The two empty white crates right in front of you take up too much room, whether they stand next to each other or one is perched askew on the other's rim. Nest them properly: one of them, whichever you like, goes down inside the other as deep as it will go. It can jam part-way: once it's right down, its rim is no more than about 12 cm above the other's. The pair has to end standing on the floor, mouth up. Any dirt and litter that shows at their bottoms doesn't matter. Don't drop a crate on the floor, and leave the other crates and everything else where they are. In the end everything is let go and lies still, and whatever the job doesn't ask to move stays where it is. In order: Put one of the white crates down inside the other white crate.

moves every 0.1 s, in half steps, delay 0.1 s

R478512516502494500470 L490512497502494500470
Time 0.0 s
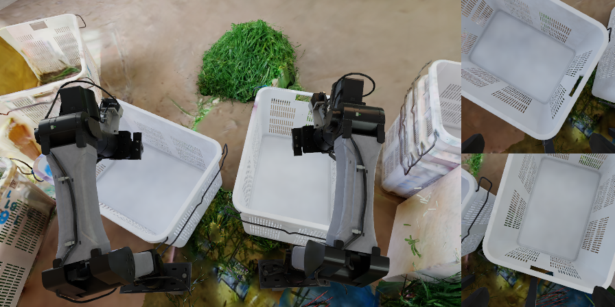C557 R553642350496590543600502507092 L426641346498589546600500503092

R456524534504488502470 L483524492506486501470
R439534548508482503484 L475534489508480501483
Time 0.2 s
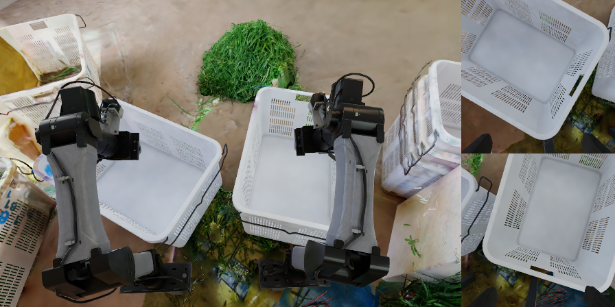C557 R550644351494590543600502509063 L426645345499590544600499504063

R451524545510488501500 L475514491514480503500
R453522551512490501500 L472502497519480506500
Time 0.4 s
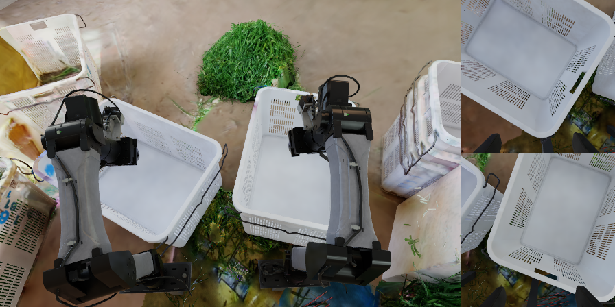C557 R544648354490590543599503516062 L424649343497590544600498509062

R450522559514490503500 L468506499521478506500
R439530564512486503500 L464516494519474506500
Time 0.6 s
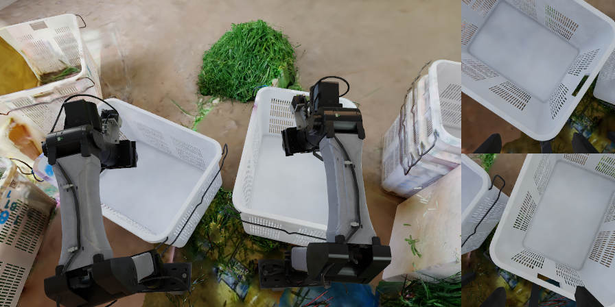C557 R541649356489589544598503519062 L423650343496589546599499512062

R452524555510490503500 L470508499518478506500
R452522557512490503500 L470506501518478506500
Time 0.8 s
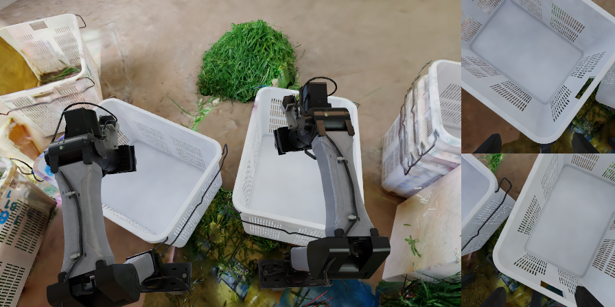C557 R536653360486589544597503525062 L421654341492588547598499518062

R448522559514488503500 L466508503519476506500
R435530564514484503500 L462518496519474506500
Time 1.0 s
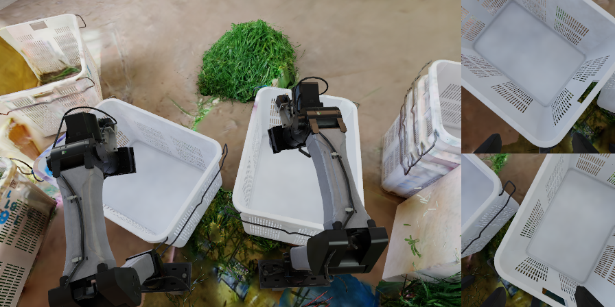C557 R533654363484588545596503527062 L420655341491587548598499521062

R446526553512488503500 L468508499518478506500
R446524555512488503500 L468506501519478506500
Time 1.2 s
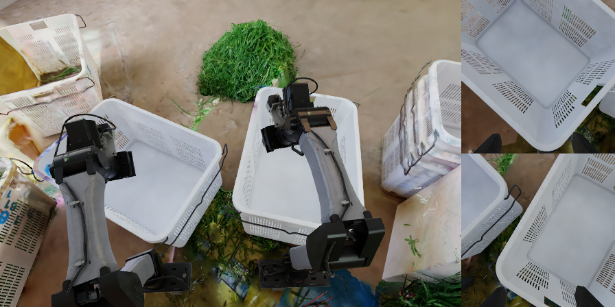C557 R528659367482587545594503533062 L418659340487586549596499527062

R442522556514488505500 L466506501519476506500
R431528563516484506500 L462516496519474506500
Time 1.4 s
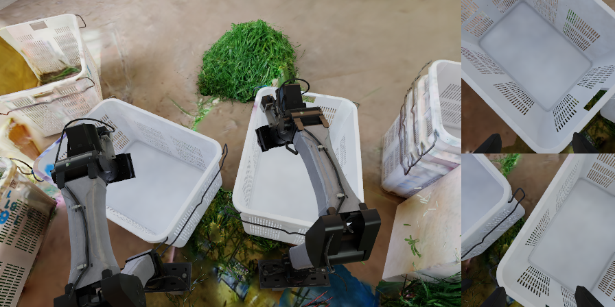C557 R525660369480586546594503535062 L417661340486586550595499530062

R444526553512488505500 L468506499518478506500
R442526552512486505500 L466506501519478508500
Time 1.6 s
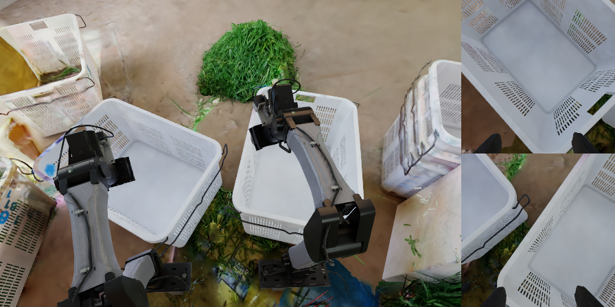C557 R520664374478586546592502540062 L415664338482585550593498536062

R438522556514484505500 L464508502519476508500
R425530561513480507500 L460518496519474508500
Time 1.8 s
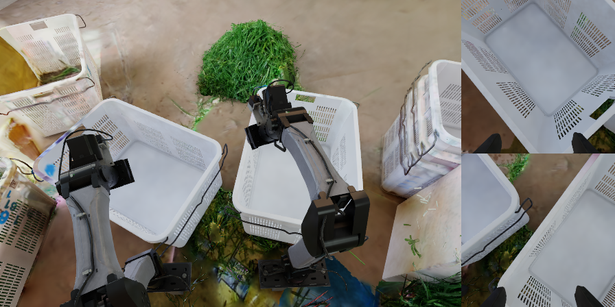C557 R517665376477585547591502541062 L413666338480584551592498539062

R437526550511482507500 L466506501517478508500
R435524550511480507500 L466506501519476508500
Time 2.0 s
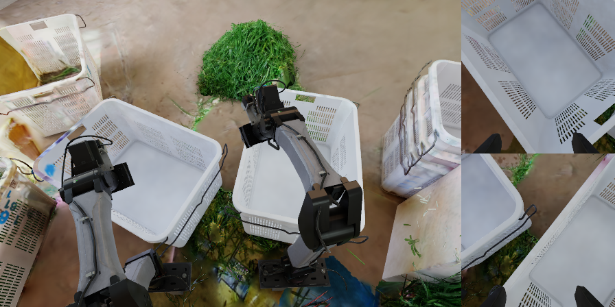C557 R512670380474584547589502545062 L411670337477583551590498544062

R432522553513478507500 L464506502521476508500
R420528558515476508500 L460516496519472508500
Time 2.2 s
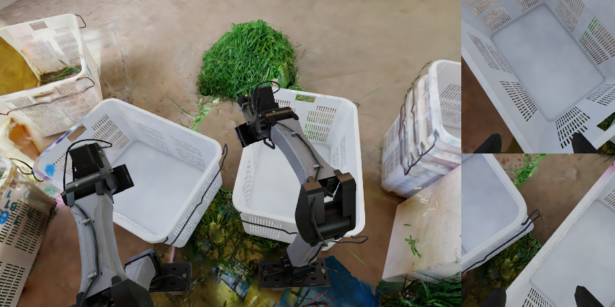C557 R509672382472584547588502548062 L410672336475582551588497547062

R430518551513478507500 L464506500517476508500
R430510553517478508500 L464504502519478508500
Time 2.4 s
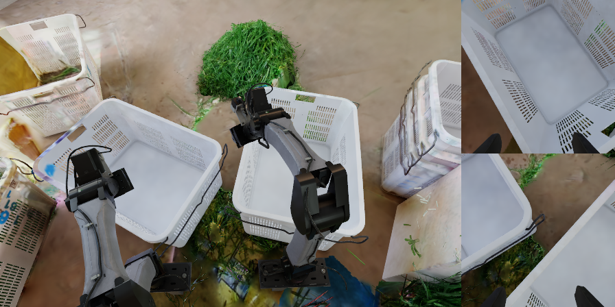C557 R504678385470584545585503552062 L408675335472582550586497552062

R427504561519476508500 L462506502521476508500
R416506570521474510500 L458516496521474508500
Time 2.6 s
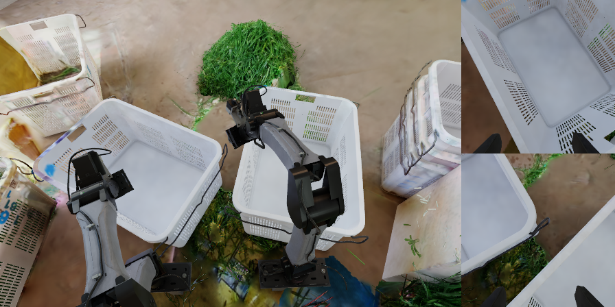C557 R501680387468583545583502555062 L407677335470581551583496555062

R426502559519478510500 L466506501519478510500
R426504555517478510500 L464504502519478510500
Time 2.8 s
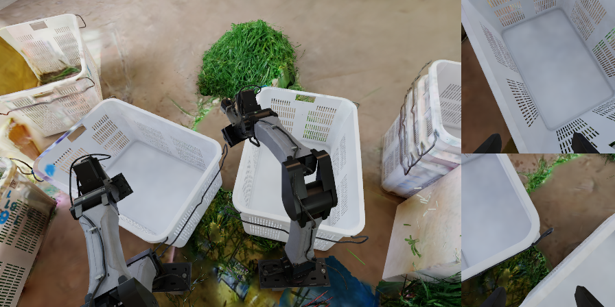C557 R496684392465582544580502560062 L405682333467580550580495560062

R424504559519476510500 L461506504521476510500
R415508568519474510500 L456514498521474510500
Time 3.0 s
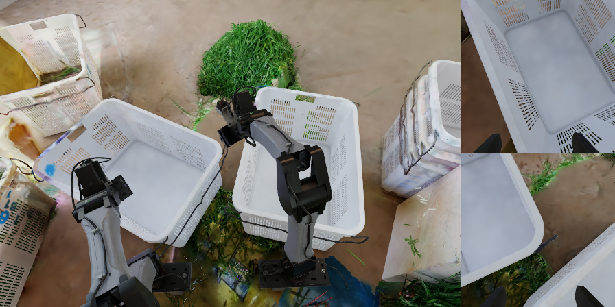C557 R493686394463581545578502562062 L404683333465579551578495562062

R426506555517478510500 L462506498519476510500
R426510551515478508500 L462504502519476510500
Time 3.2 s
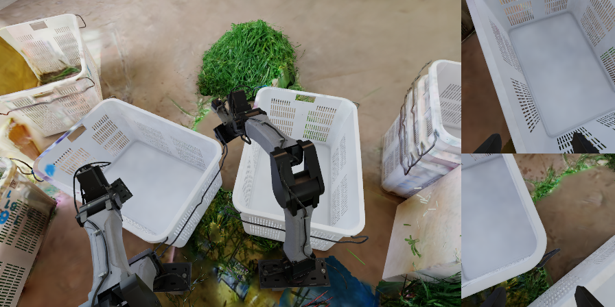C557 R488689398460580544575501566062 L402688332462579549575494566062

R424508553517476510500 L459504504521476512500
R415514564519474510500 L456516500521474510500
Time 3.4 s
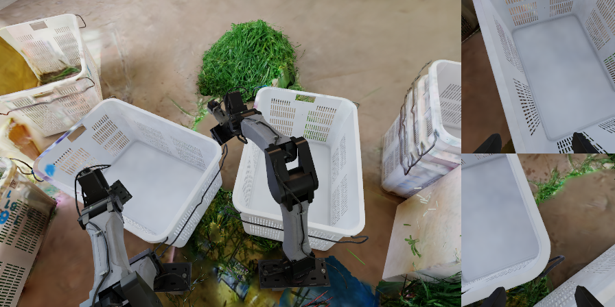C557 R484691401458580544573501568062 L400689332460577550572493569062

R427512549515478510500 L462510498519478510500
R427516545515476510500 L460508502519478510500
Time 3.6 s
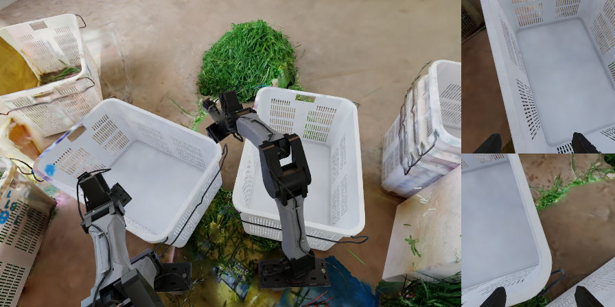C557 R480695405456578544570500572062 L399693330457576549569492572062

R425518547515476510500 L459512504519476512500
R416520558517474510500 L456524500517474510500
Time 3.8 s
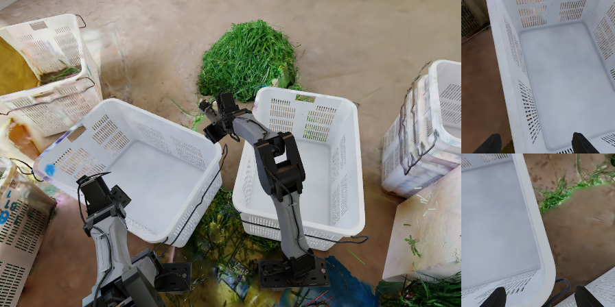C557 R475698409453577543566499575062 L397696330454574549565491575062

R427516547515478510500 L462518500515478510500
R430524539513476507500 L460514502517476510500
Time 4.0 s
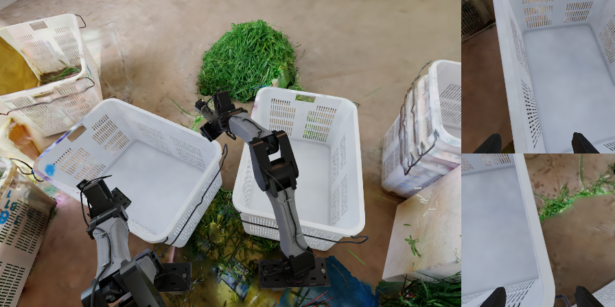C557 R471701412451576542564498577062 L396700329453575547562491578062

R428528539513476507500 L457516504519476512500
R423530548513476509500 L456526500519474510500
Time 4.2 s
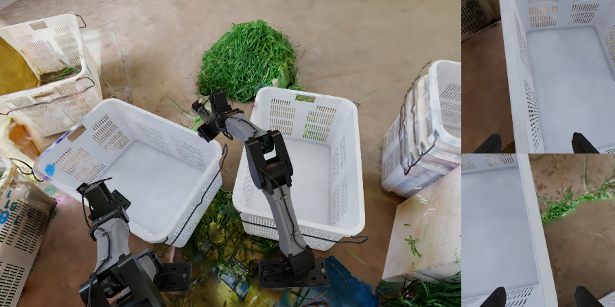C557 R468704414449575542561497579062 L394702329450573547560490580062

R432530535511478507500 L460518498517478510500
R441532522507480507500 L461508504519480512500
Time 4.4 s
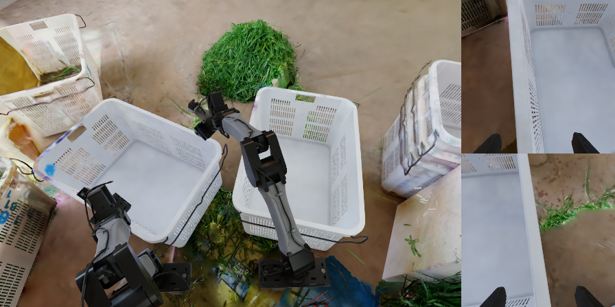C557 R463708419446573542557496582062 L393708327448573544555489583062

R450528515505482507500 L463500510519484514500
R454524517505482507500 L467504507517484512500
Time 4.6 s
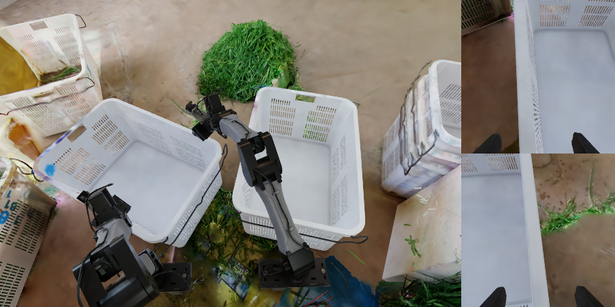C557 R461710420445572541556495583062 L392709327447572544554488584062

R459524512506484505500 L469502505515486512500
R463526504502486502500 L471496505515486512500
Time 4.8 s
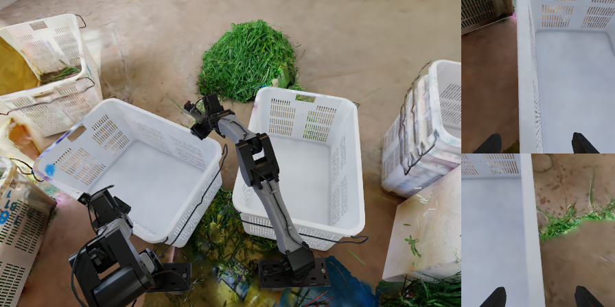C557 R459712423443571542554494584062 L391712327446572544552487585062

R466526497500486502500 L473494505515488512500
R468522495500486502500 L476494504513488511500
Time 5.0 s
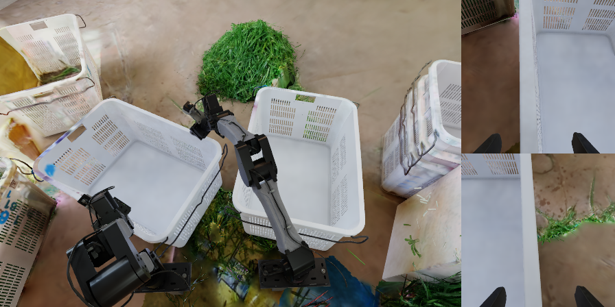C557 R458713424443570542553493584062 L390713327445571544551487585062

R471522493498488502500 L476494502511488509500
R472522495498488502500 L476492502511488509500
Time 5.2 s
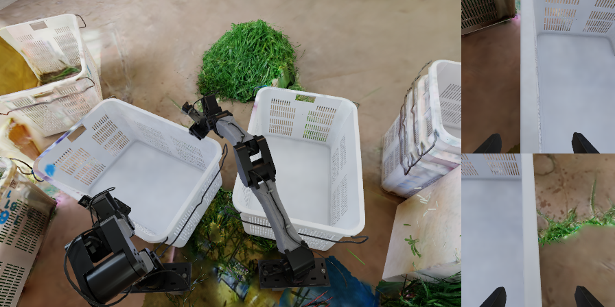C557 R457714424442570541552493585062 L390714327444570544550486586062

R472524495498488502500 L478494502511490509500
R477522490498488502500 L480494500509490509500
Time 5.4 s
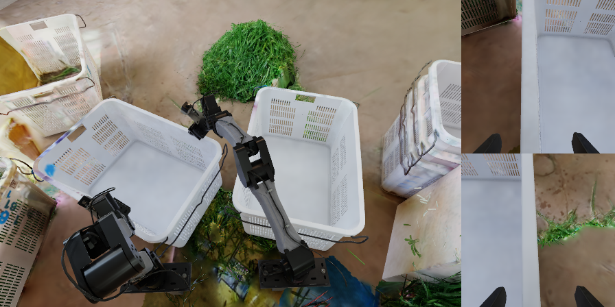C557 R456714425441570542551492585062 L389715327443569544549486586062

R479520486496490502500 L482490498507492507500
R482514484496490502500 L482484500507492507500
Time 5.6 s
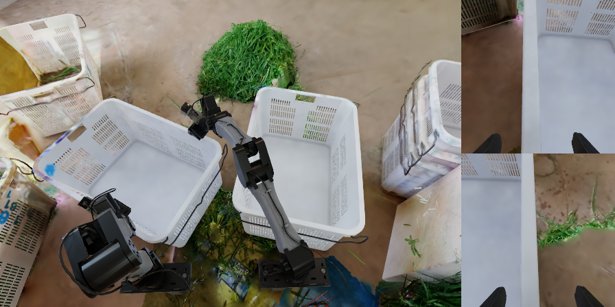C557 R456715425441570541551492586062 L389716327443569544549486586062

R481512486496492502500 L484484500507492507500
R481512486496492502500 L486484503507492507500
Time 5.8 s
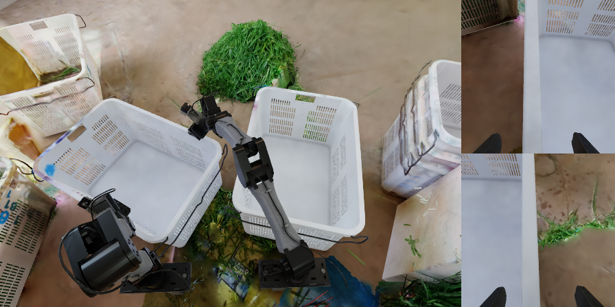C557 R455715425441570541551493586062 L389715327442569544548486586062

R481512486496492502500 L486484503507494507500
R485512486498492502500 L488486501505494507500
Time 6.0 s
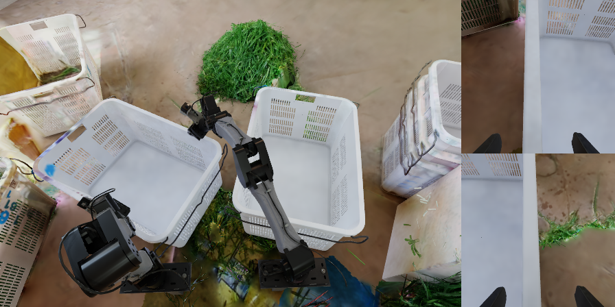C557 R455716425440570540550493587062 L388715327441568544547485587062

R491510491498494502500 L492490499504496504500
R496504496 L494496499
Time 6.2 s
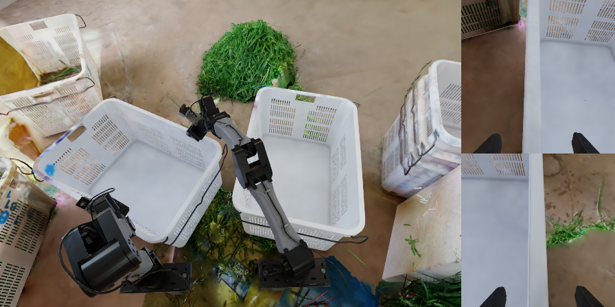C557 R453716423439570538548494588062 L387714327440567544547485587062

R502504500 L498498500
R504502502
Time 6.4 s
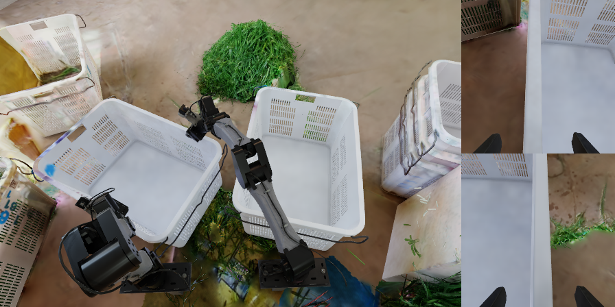C557 R453717423439570537547494588062 L387713328439566544546484587062

R504500502
R504500502
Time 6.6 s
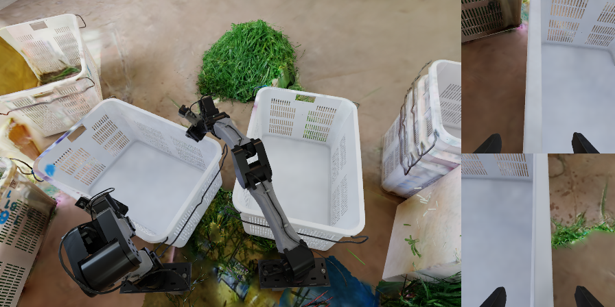C557 R453717423438569537547494588062 L387714327439566544546484587062

R504500502
R504500502
R504500502
hold
R502518504 L500518500
R501532506 L500532502
R501544508 L500540502
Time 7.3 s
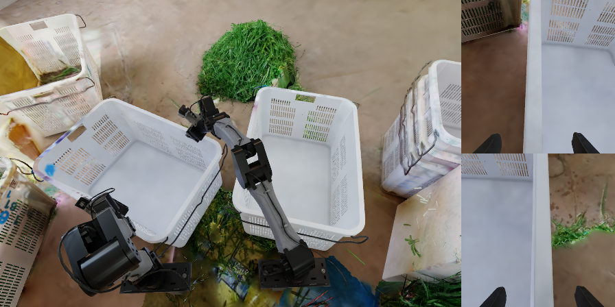C557 R453718423439570537547495588062 L387716327439567543546485588062

R499542512 L495532506
R497518514 L491508511508500505500
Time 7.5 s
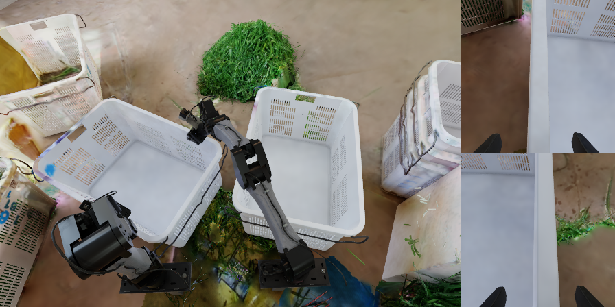C557 R454725421440572534547497588062 L388721326441569542546486588062

R492498517510500505500 L491502513507500507500
R490482521512500505500 L493504509508500505500
